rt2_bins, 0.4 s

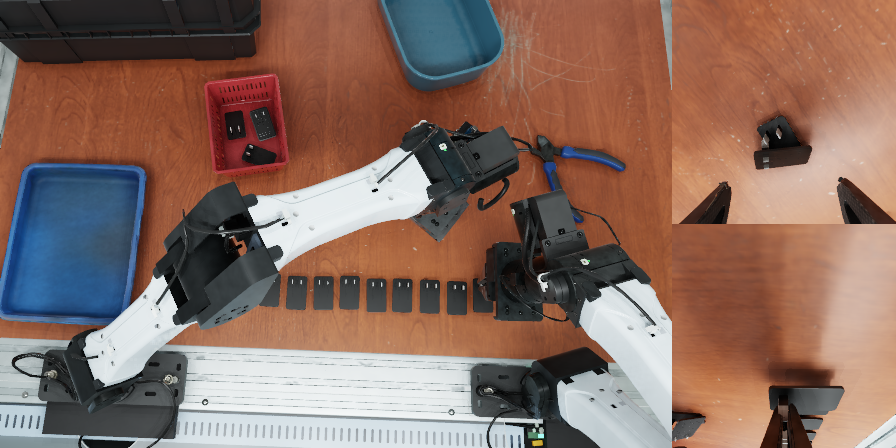R 149 -223 37, 10 23 -97, -99 -1 -11, 5. L 267 -116 57, 24 -1 -97, -58 -81 -13, 72. Camera 8 4 855, 26 -1 -96, 4 -100 2

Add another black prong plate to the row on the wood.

0 128 128 128 128 128 129 255 128 127 129 128 127 129 57
